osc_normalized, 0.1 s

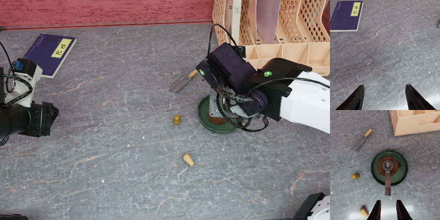R 268 -161 165, 56 -8 -83, -12 -99 1, 21. L 264 261 169, 66 -17 -73, -25 -97 1, 60. Camera -117 4 714, 56 -3 -83, -5 -100 0

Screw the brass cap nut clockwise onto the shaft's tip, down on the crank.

[0.028, 0.070, 0.010, -0.029, 0.095, 0.148, 0.38, 0.000, 0.000, 0.000, 0.000, 0.000, 0.000, -0.30]
